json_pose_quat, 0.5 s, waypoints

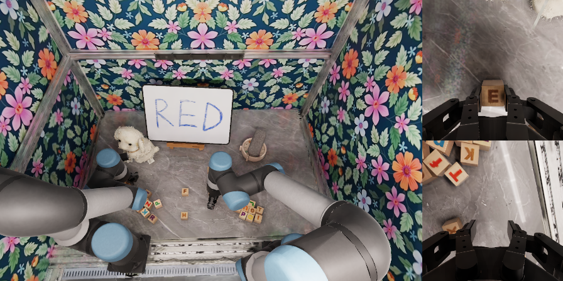R 208 -23 94, -15 6 -99, -95 26 16, 46. L 291 380 30, 6 2 -100, 34 -94 0, 28. Camera -152 -16 1115, 55 1 -84, 5 -100 2
{"right": {"position": [0.208, -0.023, 0.094], "rotation": [0.042, 0.605, -0.792, -0.067], "gripper": 0.046}, "left": {"position": [0.291, 0.380, 0.030], "rotation": [0.007, -0.984, -0.174, -0.033], "gripper": 0.028}}

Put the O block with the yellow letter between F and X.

{"right": {"position": [0.149, -0.146, 0.092], "rotation": [0.017, 0.867, -0.480, -0.131]}, "left": {"position": [0.292, 0.380, 0.078], "rotation": [0.004, -0.983, -0.178, -0.034], "gripper": 0.000}}
